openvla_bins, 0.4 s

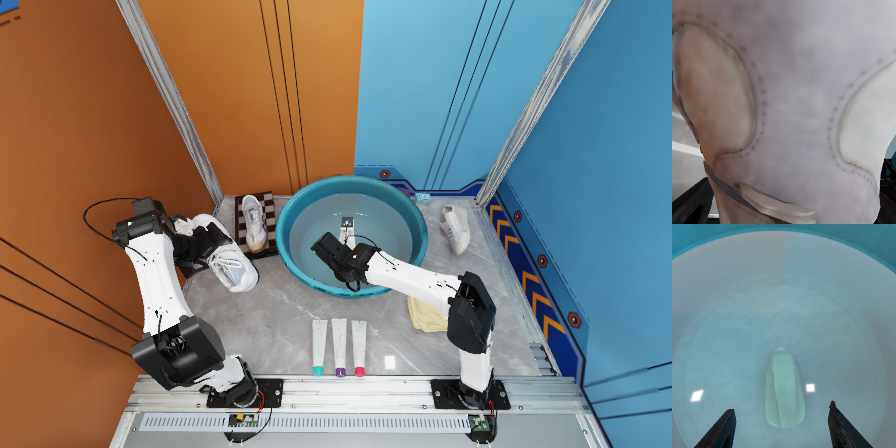R 37 80 858, 9 -18 98, 100 2 -8, 64. L -322 78 746, 31 21 93, 72 -69 -8, 94. Camera 882, 0 -64 -77

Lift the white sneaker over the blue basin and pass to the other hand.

126 127 110 151 131 132 158 157 100 119 148 135 95 140
